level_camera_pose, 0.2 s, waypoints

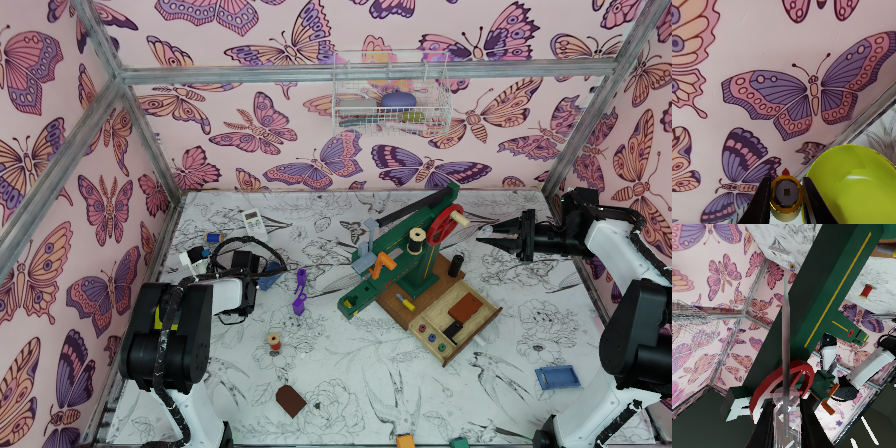R 292 631 490, -94 20 27, -15 47 -87, 17. L -380 754 415, -99 13 9, 16 76 63, 23. Camera 880, -1 77 64, 100 2 0
R573658372406520527485547413017 L405688354401513509516576563023

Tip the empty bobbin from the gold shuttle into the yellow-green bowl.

R571661376404520521484524404002 L405688354402514511517576563012
